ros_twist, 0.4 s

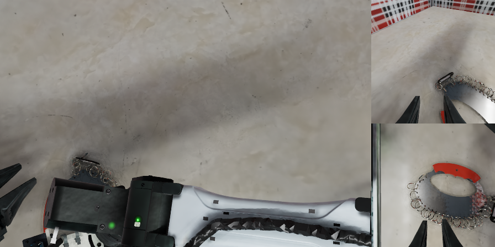R 182 144 99, 0 46 -89, 100 -2 0, 20. L 303 232 106, 45 -80 -39, -87 -49 1, 32. Camera 142 7 773, 23 -7 -97, -32 -95 -1

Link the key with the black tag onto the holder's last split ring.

finished: true
